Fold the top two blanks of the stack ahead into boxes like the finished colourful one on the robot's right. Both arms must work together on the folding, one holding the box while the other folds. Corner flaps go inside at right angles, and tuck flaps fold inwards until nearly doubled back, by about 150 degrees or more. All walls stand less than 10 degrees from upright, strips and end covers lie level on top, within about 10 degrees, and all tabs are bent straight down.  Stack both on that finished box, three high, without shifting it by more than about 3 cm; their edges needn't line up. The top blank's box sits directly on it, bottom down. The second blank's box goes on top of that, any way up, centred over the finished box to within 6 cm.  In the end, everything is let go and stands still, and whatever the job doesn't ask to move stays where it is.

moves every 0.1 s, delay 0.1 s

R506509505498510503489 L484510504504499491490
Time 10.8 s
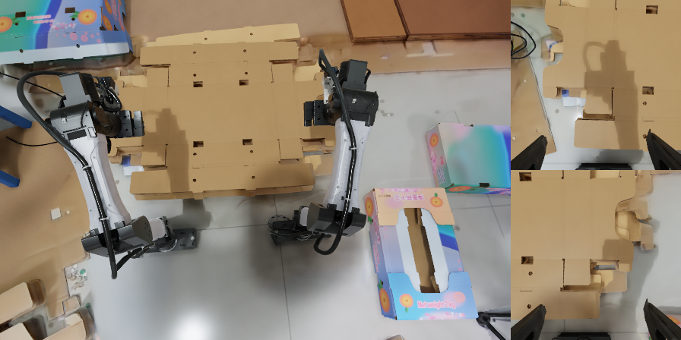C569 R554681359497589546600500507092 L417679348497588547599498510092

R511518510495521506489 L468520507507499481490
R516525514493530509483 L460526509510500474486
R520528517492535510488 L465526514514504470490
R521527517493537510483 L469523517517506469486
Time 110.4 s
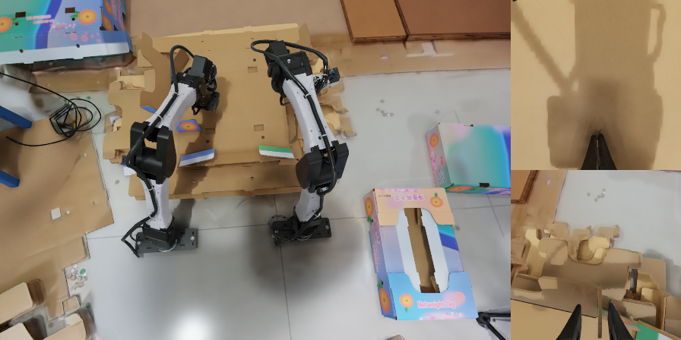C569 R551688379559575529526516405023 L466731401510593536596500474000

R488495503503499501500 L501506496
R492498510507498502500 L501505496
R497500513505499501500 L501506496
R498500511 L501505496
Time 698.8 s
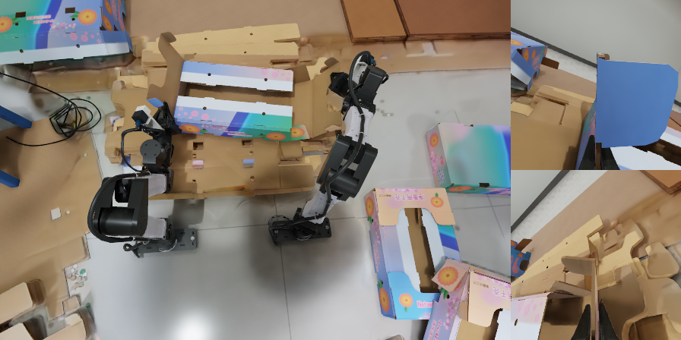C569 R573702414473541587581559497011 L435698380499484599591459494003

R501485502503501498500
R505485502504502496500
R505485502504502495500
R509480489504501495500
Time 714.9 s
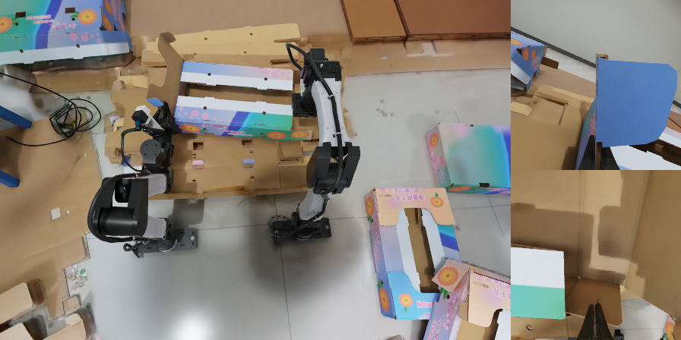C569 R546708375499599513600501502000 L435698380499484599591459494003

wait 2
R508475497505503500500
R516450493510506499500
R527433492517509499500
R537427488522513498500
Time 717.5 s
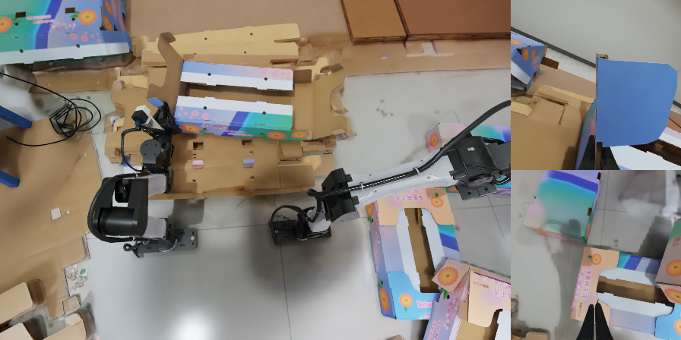C569 R640669302561579510515500401002 L435698380499484599591459494003

R507504427500521496500
R502506426500519497500
R493508426500516497514
R488508427500514497514
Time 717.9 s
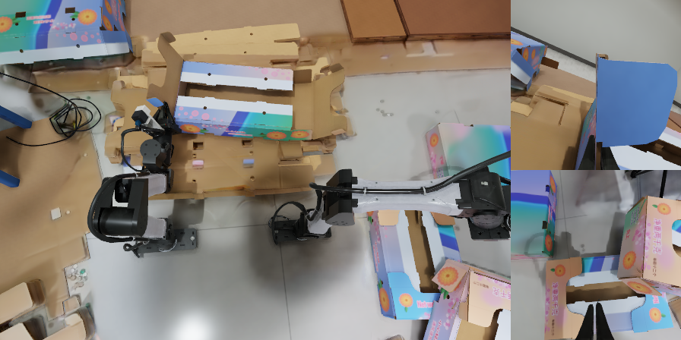C569 R644670275564576493489501401004 L435698380499484599591459494003

R484509429500512498516
R483506431499511497509
R484507432499511497513
R486511432500511498510
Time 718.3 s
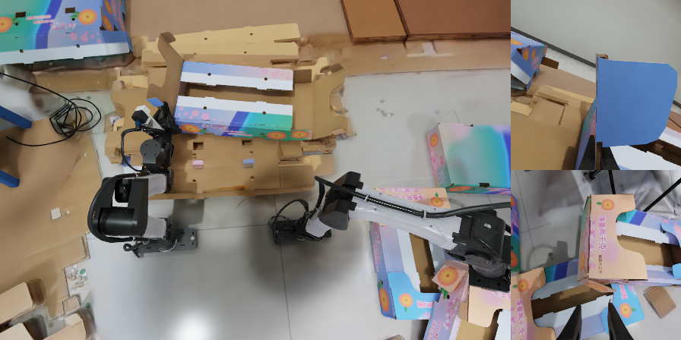C569 R639672248564574480470501405025 L435698380499484599591459494003

R493513456501506500505
R499511481
R502503498
R501499501
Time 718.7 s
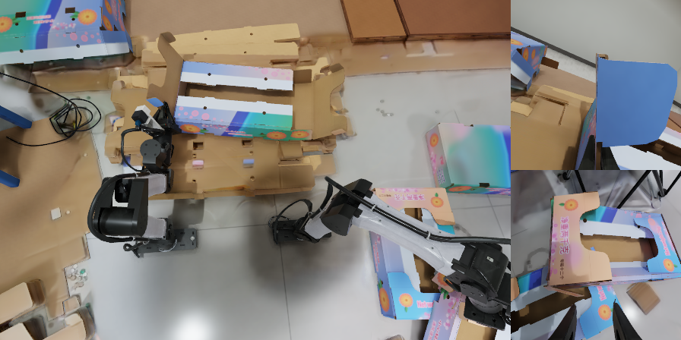C569 R636675234562575475461501408032 L435698380499484599591459494003

R501498501
hold
hold
hold
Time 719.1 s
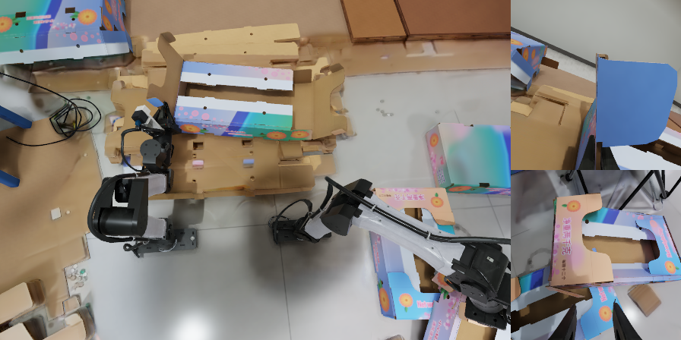C569 R637675234563574476463502407032 L435698380499484599591459494003

hold
hold
R498501501
hold
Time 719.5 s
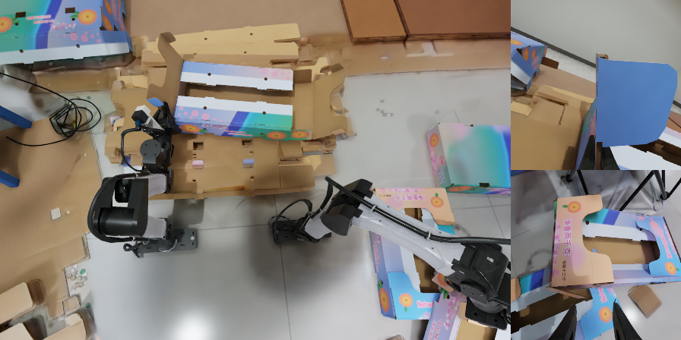C569 R637675234563574476463502407032 L435698380499484599591459494003

R499499501
R499497501
R499497501
R499498500
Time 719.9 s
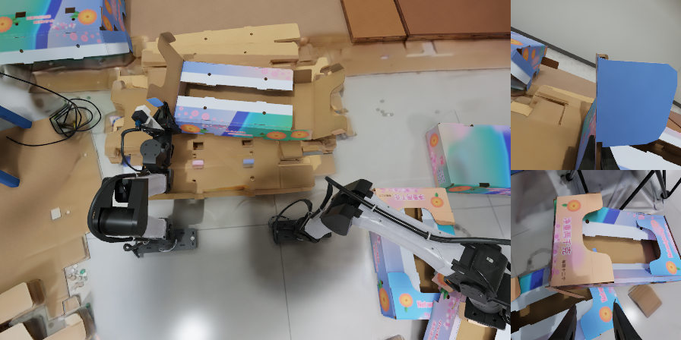C569 R637676234563574476463502407032 L435698380499484599591459494003

hold
hold
hold
R495501502506503495500
R490502505512506490500
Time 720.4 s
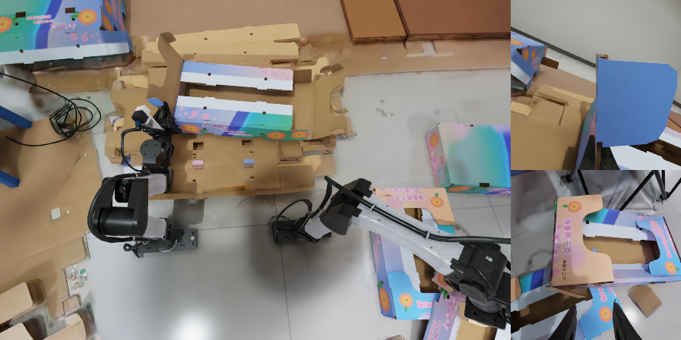C569 R637675234564574476463502407032 L435698380499484599591459494003

R486502508518508486500
R485500509521509484500
R489504510523509483500
R493508510524509483500
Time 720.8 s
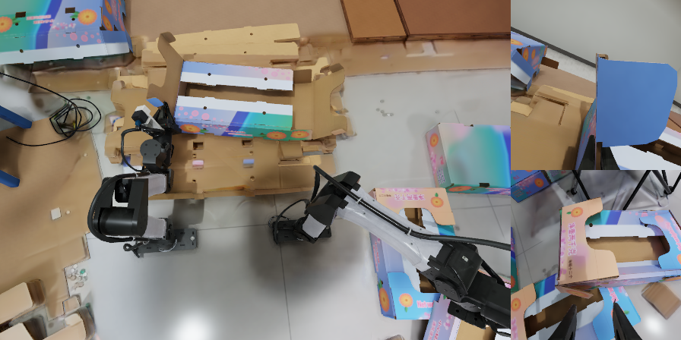C569 R632676235572566480458519412032 L435698380499484599591459494003

R496512510526508484495
R498514510527508484495
R500515510527509484500
R500516510527509484500
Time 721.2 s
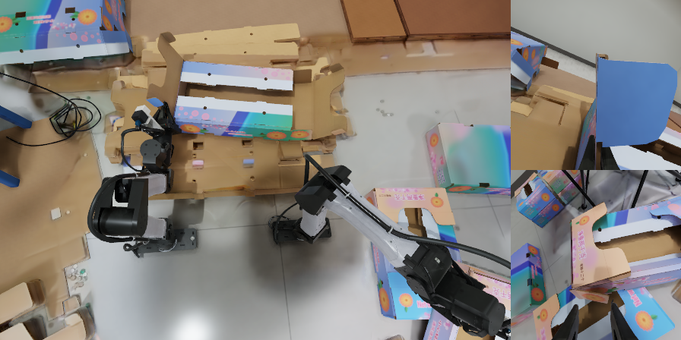C569 R631679237582555485456545422028 L435698380499484599591459494003

R499516509527509484500
R499518508528509485500
R500520507529509485500
R501521506529509486500
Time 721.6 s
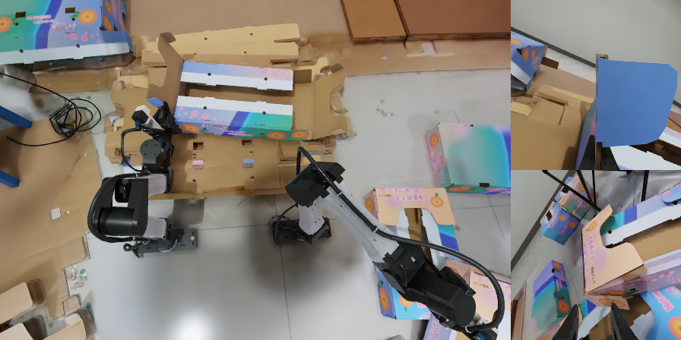C569 R631683239591540488462568437028 L435698380499484599591459494003

R501522505529509486500
R502522504529509486500
R503523503530509486500
R505525502530509487500
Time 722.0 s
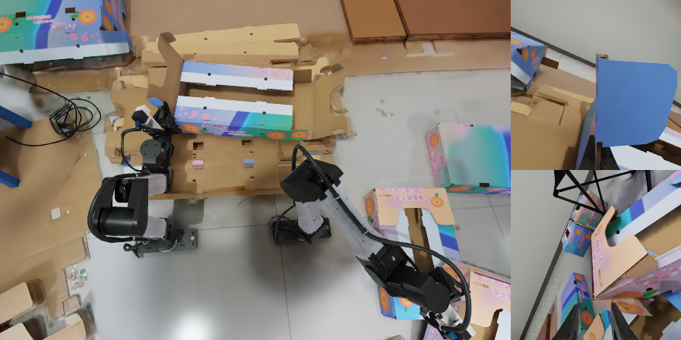C569 R632688240596524487472585456028 L435698380499484599591459494003

R508527500531509487500
R513529499531509488500
R517535494532510489500
R519539490532511490500
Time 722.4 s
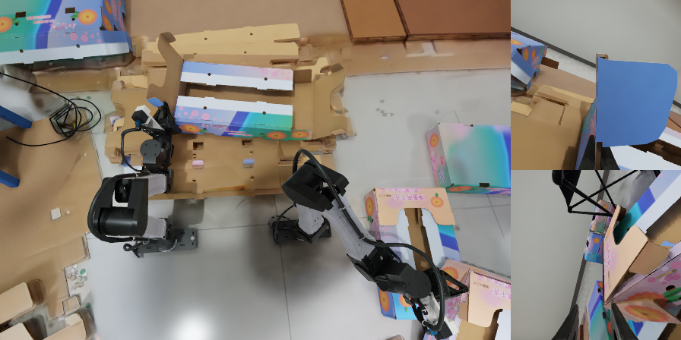C569 R635692242599507485489597476028 L435698380499484599591459494003

R513532489526509495500
R506525490519507500500
R502513492510505500500
R502508494506504500500
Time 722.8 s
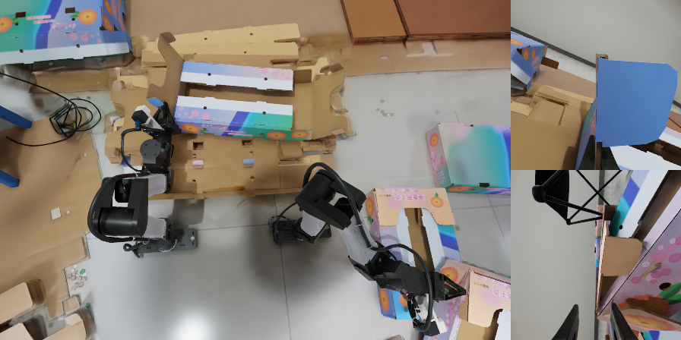C569 R638699240598504480496600497028 L435698380499484599591459494003

R503511496505503502500
R503512496504502503500
R502510497503502502500
R501506498
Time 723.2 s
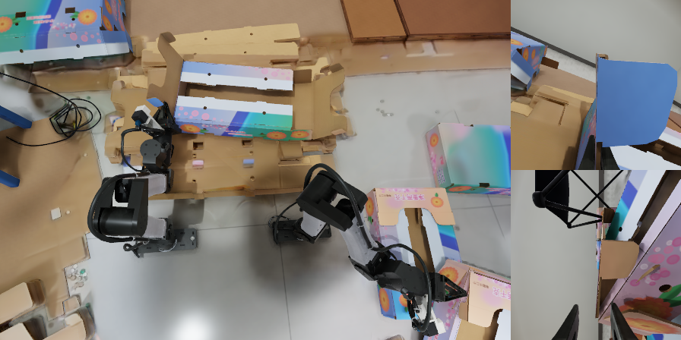C569 R639700239598504478496600500028 L435698380499484599591459494003

R500503499
hold
hold
hold
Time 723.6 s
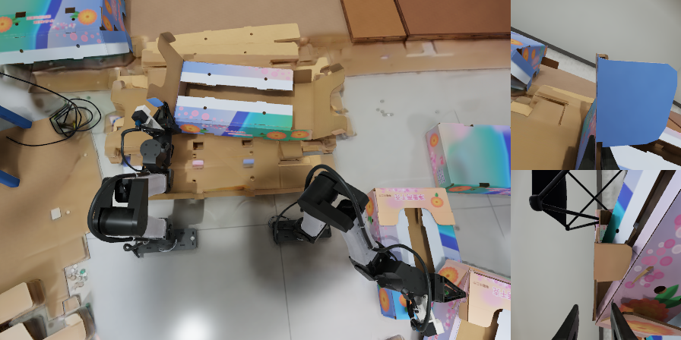C569 R639701239597505477495600502028 L435698380499484599591459494003

R504497500499501502491
R507493500499503503491
R507487500497502501495
R505477497494502497500
R506476497494501496500
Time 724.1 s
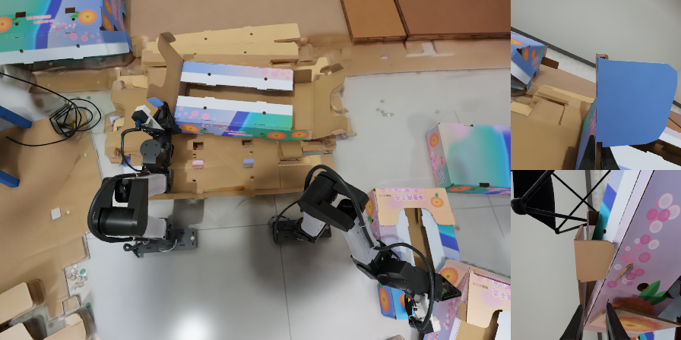C569 R640705239596513476489599506019 L435698380499484599591459494003

R509477496494500495500
R511477495494500495500
R513480494495500496500
R514482494495500497500
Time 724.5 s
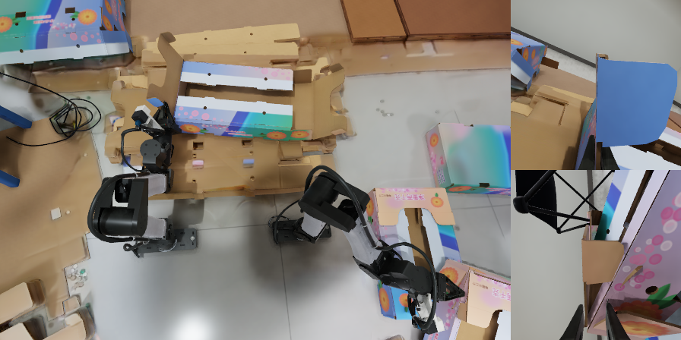C569 R642704239596512475489599505019 L435698380499484599591459494003

R514482493495500496500
R514481493493500497500
R515480494490500498500
R515477494488500498500
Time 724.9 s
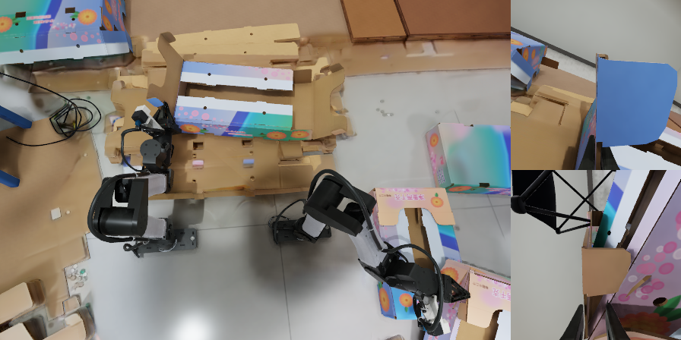C569 R645703238596512476489599504019 L435698380499484599591459494003

R515478494487500499500
R511482495490500499500
R510484495491500499500
R510484495491500499500
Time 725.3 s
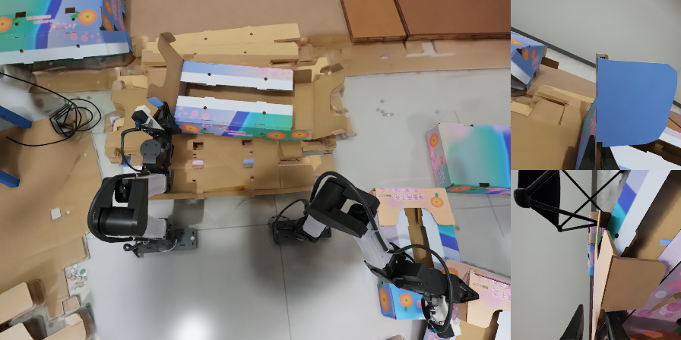C569 R648701238596510475488599496019 L435698380499484599591459494003

R511484496491499500500
R512483496489499500500
R512482496488499500500
R511483496489499499500
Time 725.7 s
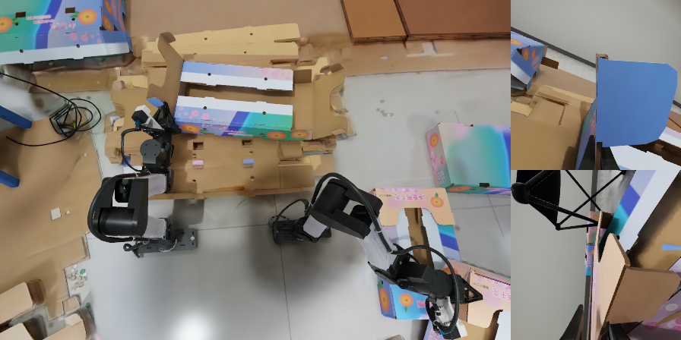C569 R651701237596512475486599491019 L435698380499484599591459494003

R508483497484499500500
R506484497480499502500
R505483497482499501500
R505483497487500499500
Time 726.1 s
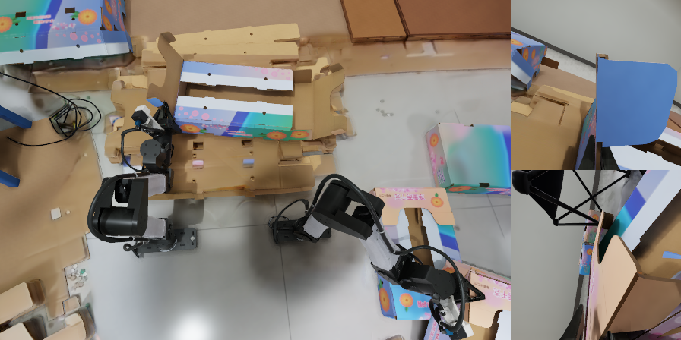C569 R652701237596512476483596480019 L435698380499484599591459494003

R504484496492500498482
R504484496494500498482
R504485497495500498494
R502489496496501498500
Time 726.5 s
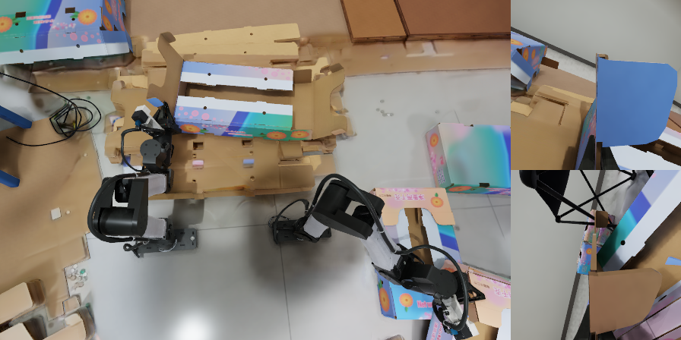C569 R653699237596511476483595474003 L435698380499484599591459494003

R502490497496500498500
R502491498497500499500
R502492498
R501494499
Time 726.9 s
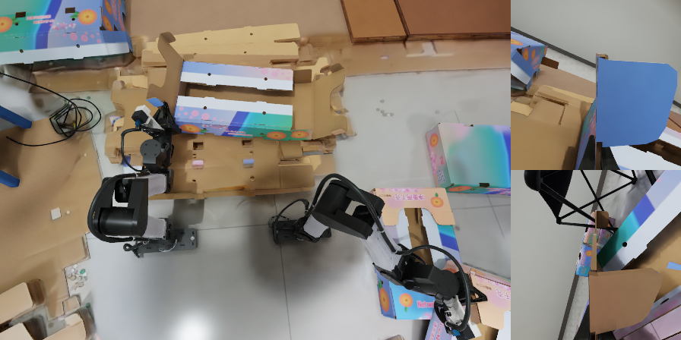C569 R653698236596510474482594472003 L435698380499484599591459494003

R500496500
R500496501
R501497502
R501497502
R500497501
R500497501
R500498501
R500498501
R500498501
R500498502
R500498502
R500498501
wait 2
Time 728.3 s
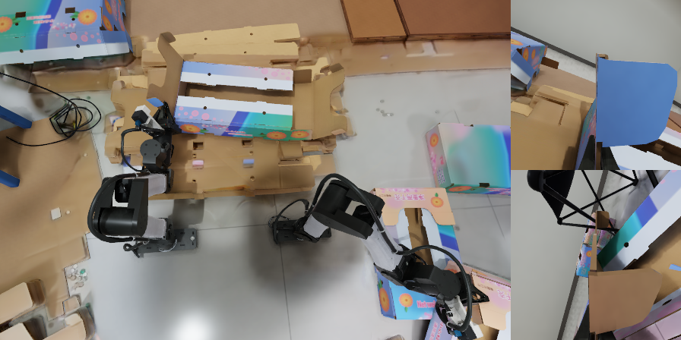C569 R653697236596510474483594471003 L435698380499484599591459494003

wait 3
R501496502494500501498
R501493504488499503498
R502490505482499505498
R502488507479499506498
R502488509478499506498
R502488509477500506498
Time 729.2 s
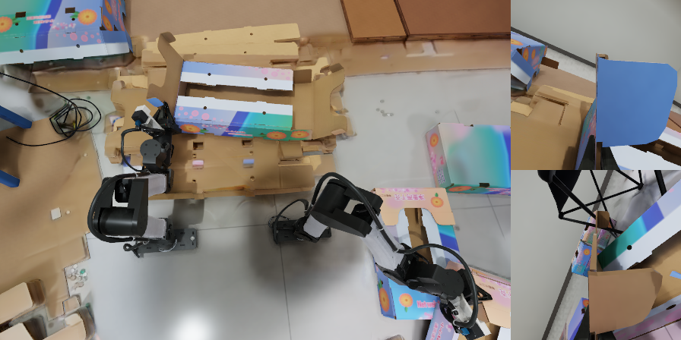C569 R654695237596510475480589458003 L435698380499484599591459494003

R502489508476500506498
R502490508476500507498
R502491508476501507498
R502491510476501507498
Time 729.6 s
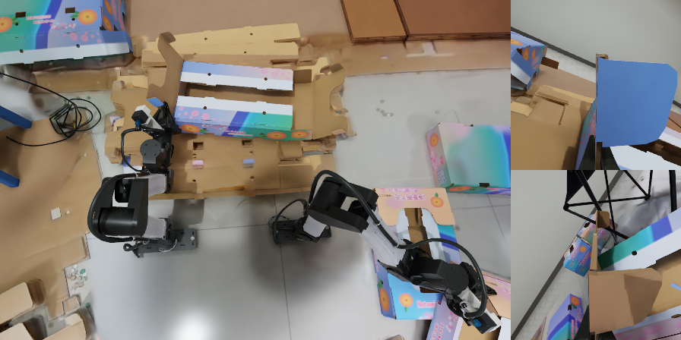C569 R655692240596510476477577441003 L435698380499484599591459494003

R502492510476501507498
R502491510476501507498
R502492510476501507498
R502493510476501507498
